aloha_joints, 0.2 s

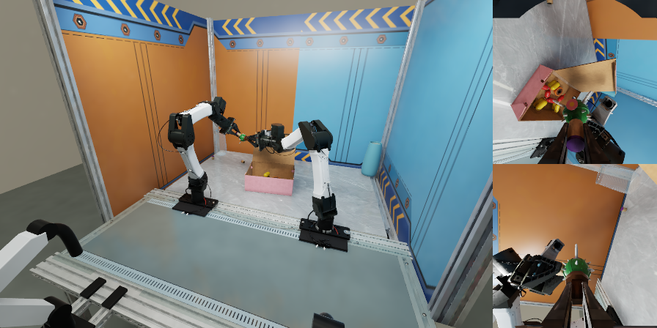R joints 45 107 70 35 -32 77, 319 149 266, 22 97 -3, 20 -7 -98, 14. L joints -2 69 76 -55 29 -68, 308 214 290, 56 -51 -65, 56 -35 75, 18. Camera -828 -270 634, 86 33 -39, 36 -93 0
[-0.037, 1.213, 1.333, -0.962, 0.508, -1.186, 0.20, 0.791, 1.873, 1.228, 0.619, -0.551, 1.351, 0.15]

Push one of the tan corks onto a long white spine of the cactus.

[-0.040, 1.211, 1.328, -0.960, 0.523, -1.184, 0.55, 0.797, 1.874, 1.233, 0.644, -0.577, 1.352, 0.00]
